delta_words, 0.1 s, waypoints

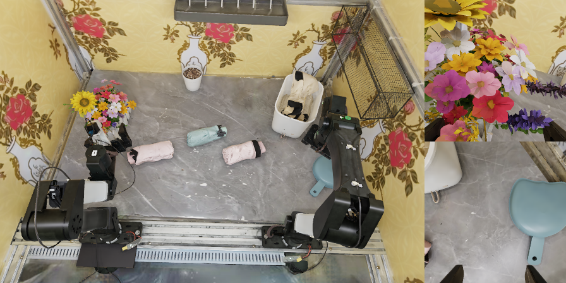R 377 754 448, 22 93 30, 78 2 -63, 56. L -344 782 521, -15 11 98, 96 -20 17, 91. Camera 927, 2 85 52, 100 -3 0

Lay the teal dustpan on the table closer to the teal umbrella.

R right 1 down 13 near 36 ccw 3 open 1 L right 0
